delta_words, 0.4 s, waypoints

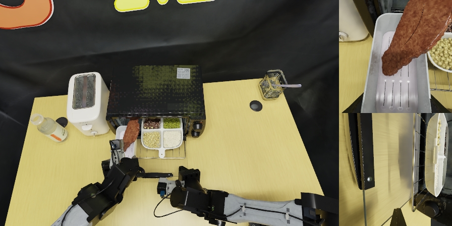R 35 768 142, -31 61 73, 0 -77 64, 1. L -172 720 166, -5 72 69, 100 -1 9, 72. Camera 835, -1 90 44, 100 1 0

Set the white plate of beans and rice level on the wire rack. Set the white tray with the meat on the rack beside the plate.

R right 0 tipaway 0 open 1 L right 5 down 5 away 47 tipnear 1 cw 3 close 14
